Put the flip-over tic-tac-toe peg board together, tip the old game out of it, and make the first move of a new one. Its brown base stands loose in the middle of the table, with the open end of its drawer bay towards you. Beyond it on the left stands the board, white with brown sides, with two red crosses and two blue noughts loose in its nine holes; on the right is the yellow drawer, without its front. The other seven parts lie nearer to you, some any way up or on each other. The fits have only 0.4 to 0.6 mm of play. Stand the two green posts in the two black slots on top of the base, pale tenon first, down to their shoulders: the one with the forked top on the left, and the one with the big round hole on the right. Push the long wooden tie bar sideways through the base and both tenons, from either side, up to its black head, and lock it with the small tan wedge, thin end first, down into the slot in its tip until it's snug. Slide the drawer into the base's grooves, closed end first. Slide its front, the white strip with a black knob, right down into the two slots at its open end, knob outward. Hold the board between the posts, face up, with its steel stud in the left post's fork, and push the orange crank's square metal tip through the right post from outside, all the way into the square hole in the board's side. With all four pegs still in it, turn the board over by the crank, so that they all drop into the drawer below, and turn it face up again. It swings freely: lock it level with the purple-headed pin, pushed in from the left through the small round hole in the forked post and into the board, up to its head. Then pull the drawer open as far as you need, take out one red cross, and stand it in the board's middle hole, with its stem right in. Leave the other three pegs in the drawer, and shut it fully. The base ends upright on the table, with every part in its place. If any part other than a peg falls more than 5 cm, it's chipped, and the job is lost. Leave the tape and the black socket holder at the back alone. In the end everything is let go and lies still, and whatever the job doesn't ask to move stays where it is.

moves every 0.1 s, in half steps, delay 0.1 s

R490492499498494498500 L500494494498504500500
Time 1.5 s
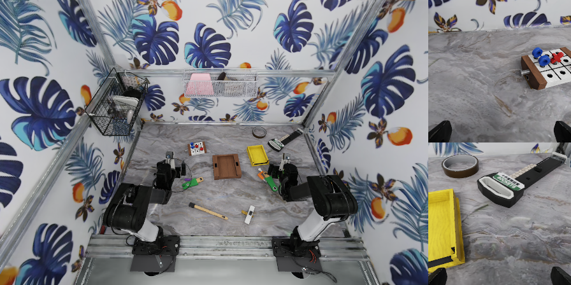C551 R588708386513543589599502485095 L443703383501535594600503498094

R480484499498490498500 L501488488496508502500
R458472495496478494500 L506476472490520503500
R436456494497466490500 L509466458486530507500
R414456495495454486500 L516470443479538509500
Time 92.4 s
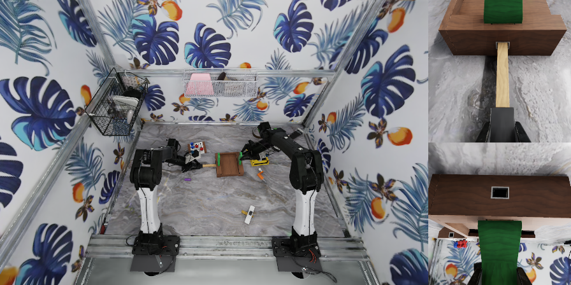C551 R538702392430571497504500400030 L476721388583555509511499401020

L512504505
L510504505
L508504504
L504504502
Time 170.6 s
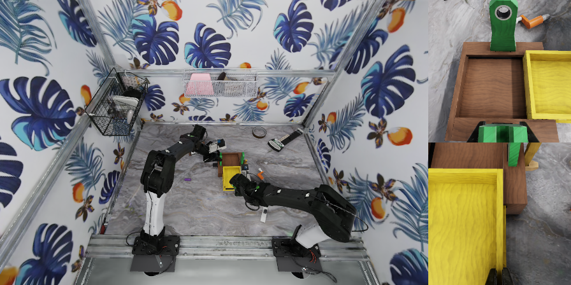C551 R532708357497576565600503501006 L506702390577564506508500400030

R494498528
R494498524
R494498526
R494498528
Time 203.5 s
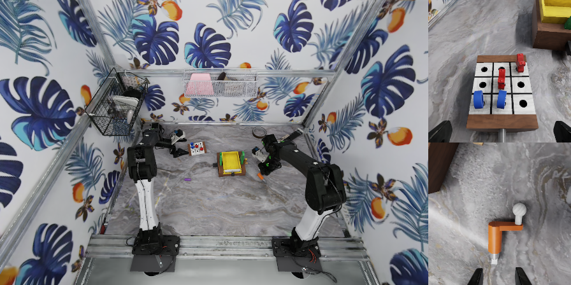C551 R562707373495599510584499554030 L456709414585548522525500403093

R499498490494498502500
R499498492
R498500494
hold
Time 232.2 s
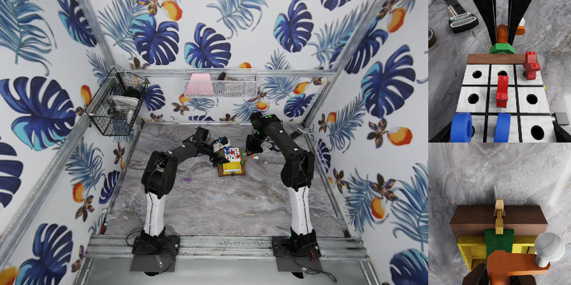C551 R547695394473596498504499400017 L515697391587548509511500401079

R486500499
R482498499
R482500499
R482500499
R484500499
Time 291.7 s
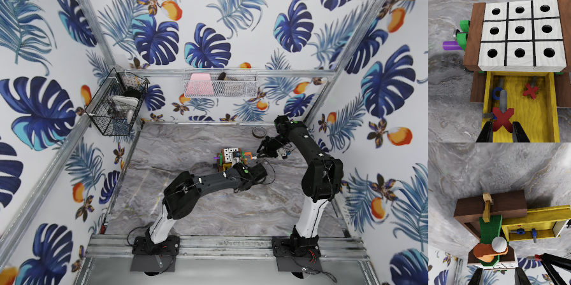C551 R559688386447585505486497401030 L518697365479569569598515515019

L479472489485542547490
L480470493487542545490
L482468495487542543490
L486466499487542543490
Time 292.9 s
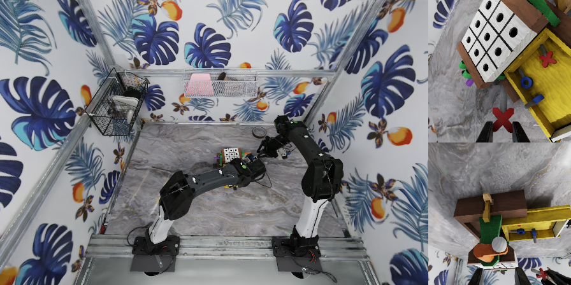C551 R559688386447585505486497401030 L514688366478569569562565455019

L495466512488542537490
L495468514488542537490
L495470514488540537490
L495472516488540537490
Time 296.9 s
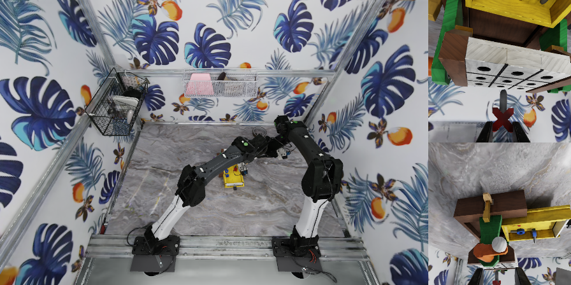C551 R559688386447585505486497401030 L524682390481571567406507466019

hold
hold
hold
L500496500
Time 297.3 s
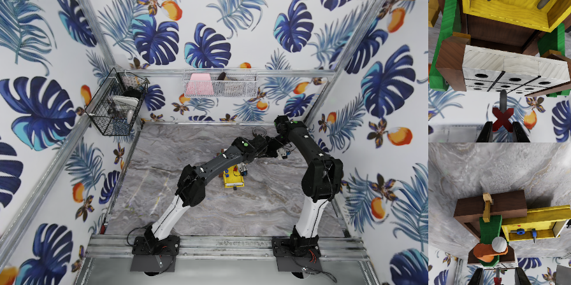C551 R559688386447585505486497401030 L523683390481572567406506466019

L500494500
L500492500
L500488500
L500488500
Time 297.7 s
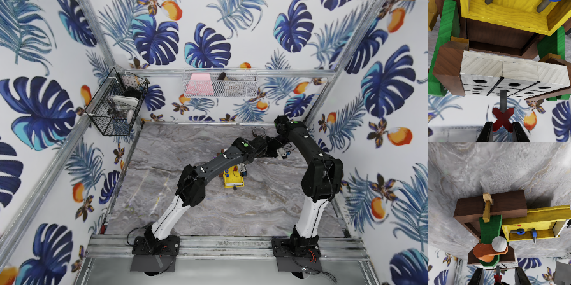C551 R559688386447585505486497401030 L523684390481572567406506466019

L500488500
L500488500
L500494500500500500490
L500500500
L500496500
L498494502
L498490502
L498488502
L498486502
L498488502
L496492502
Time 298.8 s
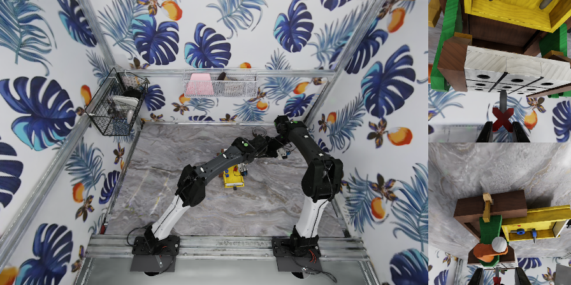C551 R559688386447585505486497401030 L524683390481572567406507467019

L496494502
L496494502
L496494502
L496498502
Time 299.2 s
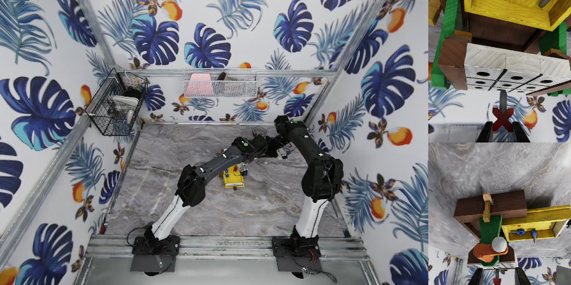C551 R559688386447585505486497401030 L524682390482572567406507467019

hold
hold
hold
hold
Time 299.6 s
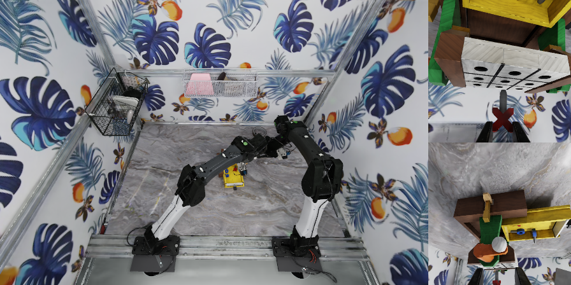C551 R559688386447585505486497401030 L523682390481572567406507466019

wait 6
L500502500
L500506500
L500508500
L498512500
L498518498
L498516498
L500510500
L500508500
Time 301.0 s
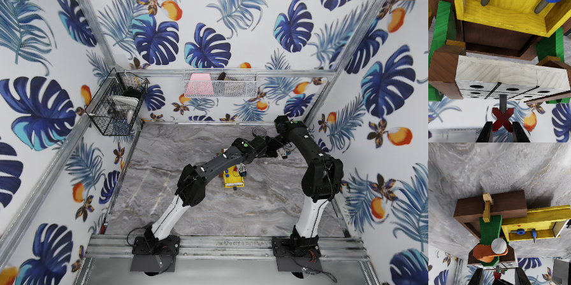C551 R559688386447585505486497401030 L523686390480572566406505466019

L500502500
L500500500
L500502500
hold
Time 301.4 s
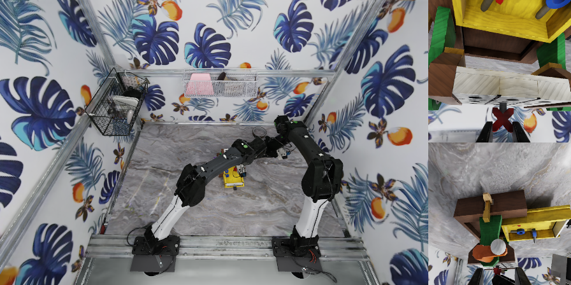C551 R559688386447585505486497401030 L523687390480572566406505466019

hold
hold
hold
hold
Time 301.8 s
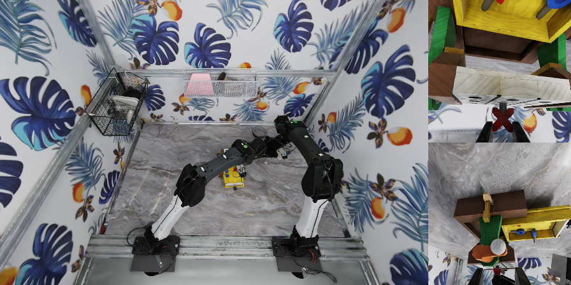C551 R559688386447585505486497401030 L523687390481572567406506466019

hold
hold
L500502500500500500507
L500500502
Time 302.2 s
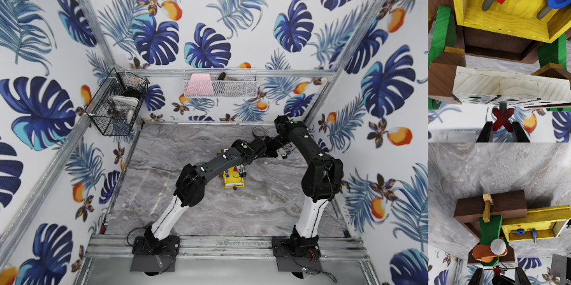C551 R559688386447585505486497401030 L523687390481572567406506466019

L500500502500500500516
L500500500500500500515
L500500500500500500510
hold
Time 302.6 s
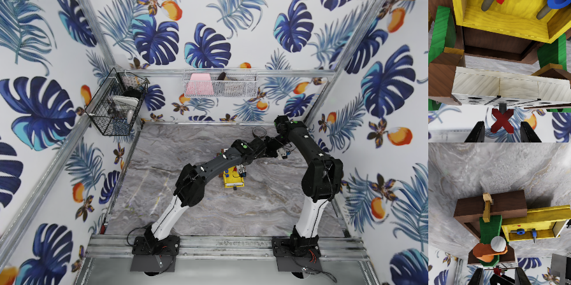C551 R559688386447585505486497401030 L523687390481572567406506466033

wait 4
L502490498
L504484494
R500490496502498498500 L505468482
R500482494504494496500 L508452474500498498500
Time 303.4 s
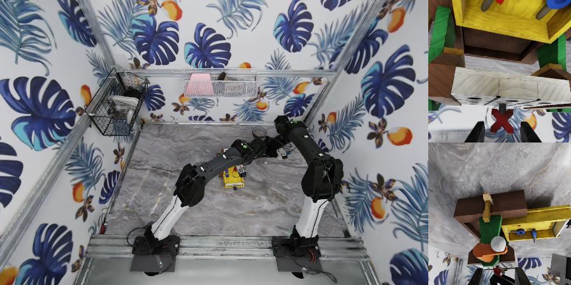C551 R559688386447585505486497401030 L523687390481572567406506466033

R495470486513486489500 L496452466499492492500
R493458478519478481500 L487458457497486486500
R488456471528470476500 L467484454491476477516
R482452465534464472500 L453490455490470469516
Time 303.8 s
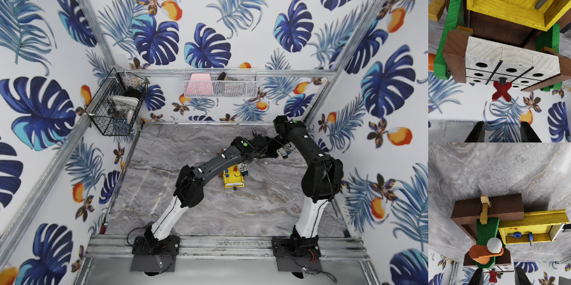C551 R559687385451587504491499400030 L522680387482573566408511463037

R482460463536462470500 L447492459488466461509
R484478461534462468500 L448492465491464455500
R486494467534462468500 L450496473493462453500
R488498473536462466500 L455500475493462451500
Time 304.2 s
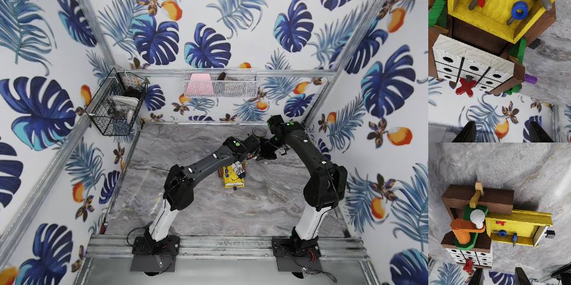C551 R554682379461592508510513401030 L513680380483579559416520449049

R487496479538462468500 L461504476493462451500
R487492483540462468500 L463504476493462449500
R487494485542464469500 L463504476493462449500
R485496485542464469500 L463502478493462449500
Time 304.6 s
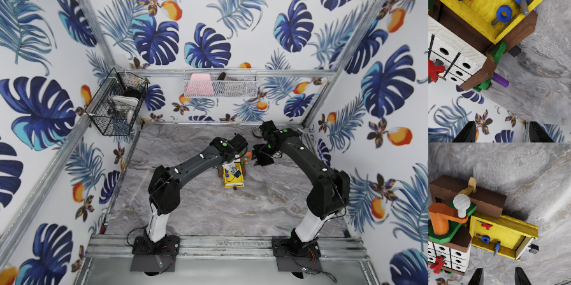C551 R550683373472595513531522408030 L503681376489585552433532434049

R485496487542464469500 L465502480493464449500
R485494491542464469500 L467502480493464449500
R484496493542464469500 L467506478493464449500
R484496493542464471500 L469504478493464449500
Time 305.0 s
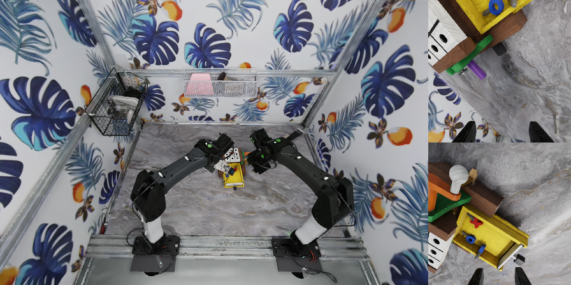C551 R545685368482596522552528419030 L493682372498588548454541421049

R482498493544464471500 L469504480493464449500
R482496493544466471500 L471504482493464449500
R480496495544466471500 L471504480491466449500
R478496497544466473500 L473506480491466449500
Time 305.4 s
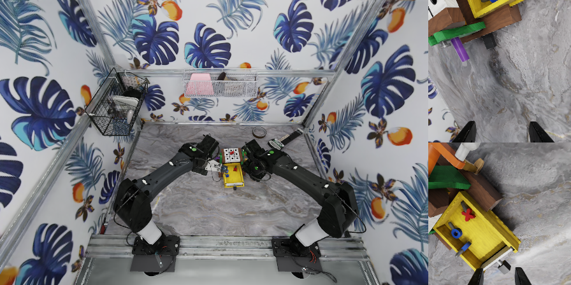C551 R541688362491594533571529436030 L484684368507589545479545413049

R478498497544466473500 L473504480491466449500
R478498497546466473500 L473504480491468449500
R476496496546466475500 L473504482493468449500
R476496498546466475500 L473504482493468449500
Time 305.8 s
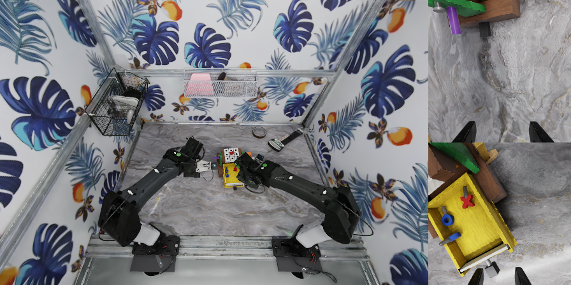C551 R536692357496590544586526456030 L475686364518589543504543410049

R474496500546468477500 L475504482493468451500
R472498500546468477500 L475504484493468449500
R470502500546468477500 L475504484493470449500
R470504500545468479500 L473504484493470449500
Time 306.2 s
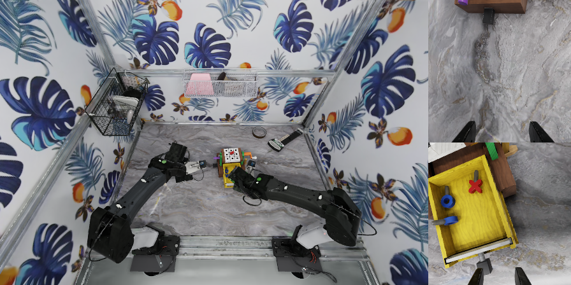C551 R531697352498583556596518477030 L466688360527586544530536412049

R470506502543470481500 L473504484493472451500
R470508504541474483500 L473502484493472451500
R471506508535478486500 L475504484493474451500
R475508510531484490500 L479504485493476453500
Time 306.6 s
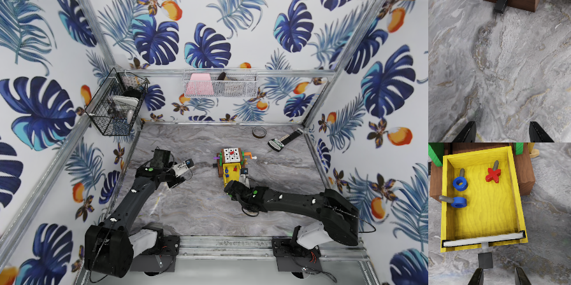C551 R527702348496574567600509496030 L457691356535581547552524418049

R483502513524490494500 L491502489496484462500
R485498513520494497500 L497500492498488466500
R485498513518496499500 L500500496500492470500
R487500511516496499500 L498500496500492474500
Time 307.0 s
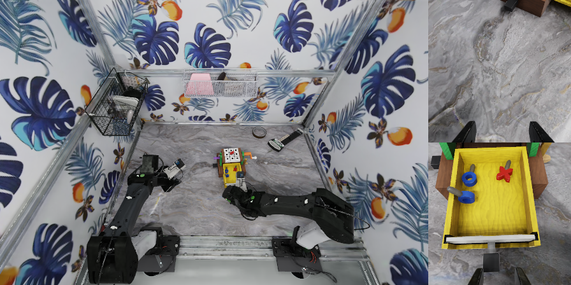C551 R525705348495570571600505503030 L452693353542576549565512425049

R492504507514496497500 L500500498499494478500
R492502507512496499500 L500498498499494480500
R492500507512498499500 L500500498499494480500
R492502507512498499500 L498502498501494482500
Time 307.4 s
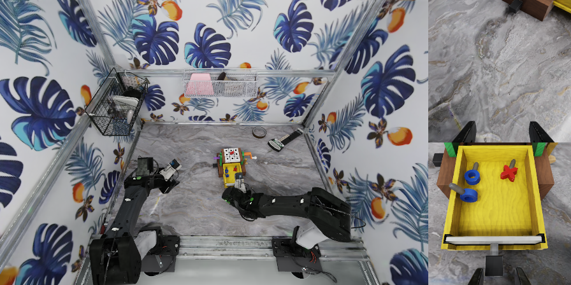C551 R524707348494568573600503505030 L450694352545574550570506429049

R494502506512498499500 L500504498501496482500
R496498506510500499500 L506500500501498486500
R496492506510500501500 L510496503503502488500
R494490508510500501500 L512494505503502490500
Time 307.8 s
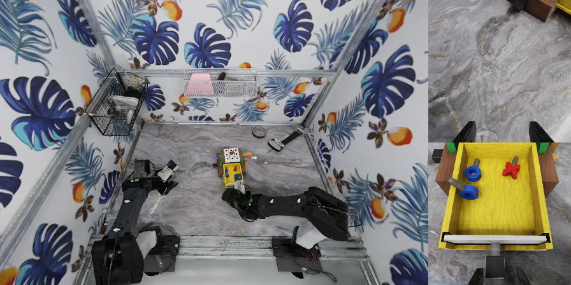C551 R524709348494568573600502506030 L448695351546572551573502431049

R494488506510500501500 L510494503503502492500
R496490506510500501500 L510496503502502494500
R498492504508502501500 L508496503502502494500
R500496504 L508496503502502494500
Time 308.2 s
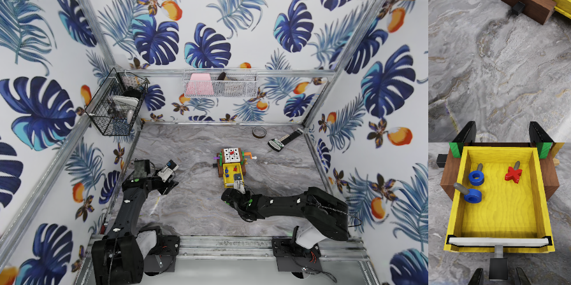C551 R523708349493566575600503507030 L449695352548571552573502431049

L506498502
hold
hold
hold
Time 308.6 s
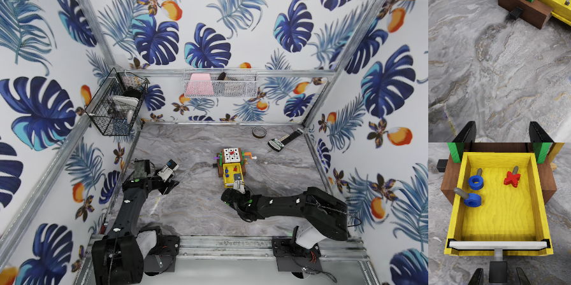C551 R523707349494564577600502506030 L449694352550569552572501431049

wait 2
R500502502
R499502508
R497504518
R496504526
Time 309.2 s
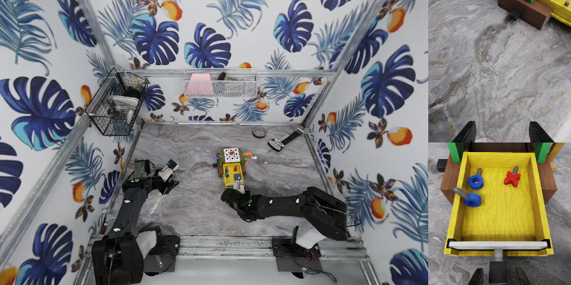C551 R523708349494564577600502506030 L449694352550569552572501431049

R494502538
R489498545
R481494553498496506500
R476490557499496508500
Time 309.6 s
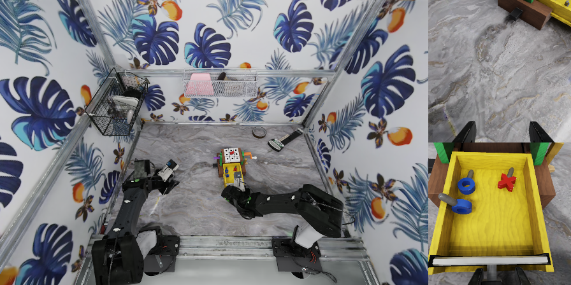C551 R525710354497564576600499505030 L449694352550569552572501431049

R474488560499494508500
R474486562501496508500
R476486565499496508500
R476488561501496508500
